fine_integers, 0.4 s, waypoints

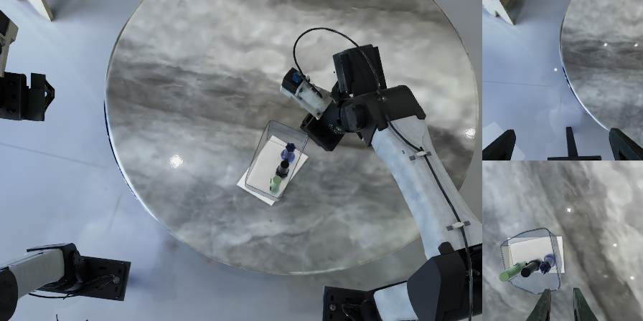R 332 -128 177, 21 39 -90, 87 -49 -1, 24. L 272 349 326, 48 -2 -88, -2 -100 0, 92. Camera 9 -34 957, 29 3 -96, 12 -99 0
33238,-12800,17681,-24635,-14292,-5683,2384,27154,34938,32633,30330,-344,7794,9220

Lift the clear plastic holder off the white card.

34128,-9474,16908,-23046,-15737,-5973,2361,27155,34937,32636,30329,-345,7797,9220
